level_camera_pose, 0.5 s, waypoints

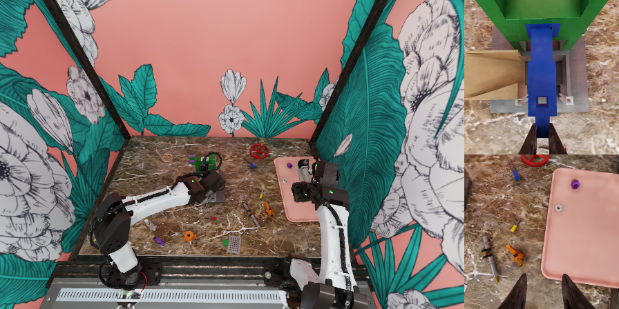R 269 688 386, -10 81 57, 99 1 16, 35. L -105 803 425, -3 86 51, 100 1 4, 14. Camera 910, 1 78 63, 100 -2 0
R567672346490581557599501516035 L474701356497586551600501504014

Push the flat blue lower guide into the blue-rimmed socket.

R567672346490582557599501516035 L474701357497586551600500505000
